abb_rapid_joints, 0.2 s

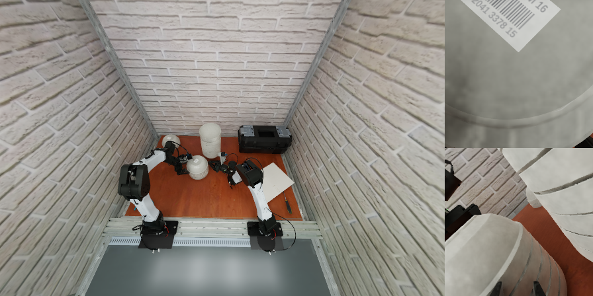R joints 29 136 57 82 -38 41, 409 38 79, 40 92 5, 72 -28 -63, 23. L joints -2 105 73 -48 33 70, 363 199 84, 13 -55 -83, -97 -26 2, 93. Camera -112 -50 877, 64 0 -77, 1 -100 1
T_ROB_R: MoveAbsJ [29.4,136.2,57.4,82.5,-37.6,40.8], vmax, fine, tool0;
T_ROB_R: g_MoveTo 23.0;
T_ROB_L: MoveAbsJ [-1.9,104.5,73.1,-47.7,32.8,69.6], vmax, fine, tool0;
T_ROB_L: g_MoveTo 92.8;

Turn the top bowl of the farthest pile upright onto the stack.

T_ROB_R: MoveAbsJ [31.4,135.5,57.4,81.8,-40.7,40.8], vmax, fine, tool0;
T_ROB_R: g_MoveTo 23.8;
T_ROB_L: MoveAbsJ [-3.7,104.0,73.7,-46.1,35.7,69.4], vmax, fine, tool0;
T_ROB_L: g_MoveTo 93.4;
